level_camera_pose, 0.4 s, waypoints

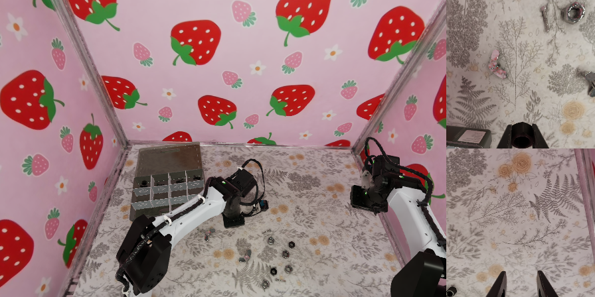R 460 729 398, 9 95 31, 96 0 -28, 31. L 42 781 370, 16 97 16, 14 14 -98, 20. Camera 890, 0 75 67, 100 0 0
R615682349509595531596500472031 L510695343516597516514514402020

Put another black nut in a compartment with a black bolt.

R615682350509594531596500472031 L487693356513598518558508419000
